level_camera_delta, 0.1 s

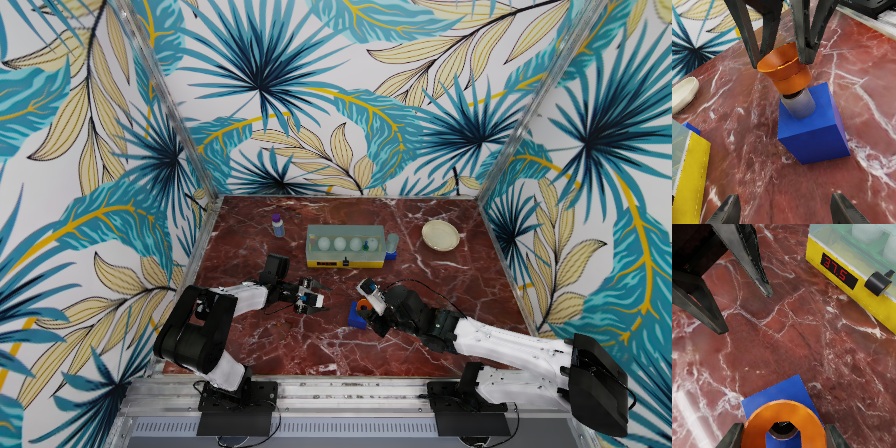R 92 768 308, -59 65 48, 65 1 76, 45. L -17 795 343, 94 34 -3, -19 45 -87, 52. Camera 889, 1 78 62, 100 -1 0

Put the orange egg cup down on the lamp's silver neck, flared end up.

R499505500500500502495 L500500500500500500501
